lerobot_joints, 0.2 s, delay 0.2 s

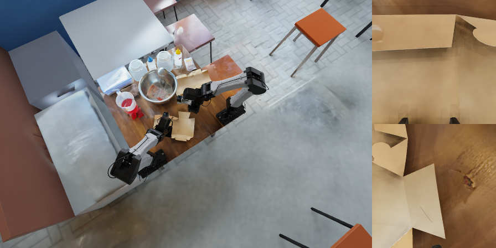R joints 56 76 42 -37 -6 15, 140 -71 72, 10 34 -93, 68 -71 -18, 0. L joints -60 66 21 -19 -6 -15, 132 117 19, 30 -32 -90, -69 -72 3, 36. Camera -205 188 1128, 25 -17 -95, -55 -84 0
{"right_j1.pos": 56.1, "right_j2.pos": 75.7, "right_j3.pos": 42.3, "right_j4.pos": -36.5, "right_j5.pos": -5.8, "right_j6.pos": 14.5, "right_grip.pos": 0, "left_j1.pos": -59.7, "left_j2.pos": 65.9, "left_j3.pos": 20.9, "left_j4.pos": -19.4, "left_j5.pos": -5.7, "left_j6.pos": -15.3, "left_grip.pos": 38}

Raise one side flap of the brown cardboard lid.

{"right_j1.pos": 56.1, "right_j2.pos": 75.7, "right_j3.pos": 42.3, "right_j4.pos": -36.5, "right_j5.pos": -5.8, "right_j6.pos": 14.5, "right_grip.pos": 0, "left_j1.pos": -59.8, "left_j2.pos": 64.2, "left_j3.pos": 19.8, "left_j4.pos": -23.4, "left_j5.pos": -7.0, "left_j6.pos": -17.6, "left_grip.pos": 38}
